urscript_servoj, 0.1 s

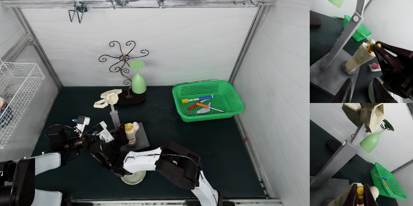R joints 71 120 77 21 77 -22, 311 88 182, 99 -13 -8, -4 -72 69, 12. L joints 6 79 21 32 70 -16, 284 176 145, 40 -90 -15, -66 -40 64, 38. Camera -140 -65 878, 65 0 -76, -1 -100 0
servoj([1.2395, 2.0920, 1.3397, 0.3733, 1.3501, -0.3869]) # right
rq_move(223) # right
servoj([0.0999, 1.3843, 0.3702, 0.5669, 1.2175, -0.2772]) # left
rq_move(150) # left

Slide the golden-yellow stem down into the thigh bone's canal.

servoj([1.2395, 2.0938, 1.3368, 0.3844, 1.3506, -0.4069]) # right
rq_move(161) # right
rq_move(94) # left
